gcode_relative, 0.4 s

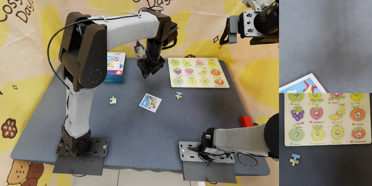R 270 -280 311, 47 1 -88, 2 -100 0, 92. L 308 -16 106, 5 7 -100, 58 -81 -2, 45. Camera -88 3 558, 54 4 -84, 5 -100 -1

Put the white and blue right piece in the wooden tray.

T2 G91 G1 X-19.9 Y-53.5 Z-11.5 A0.2 B-0.8 C-17.0 S45.6
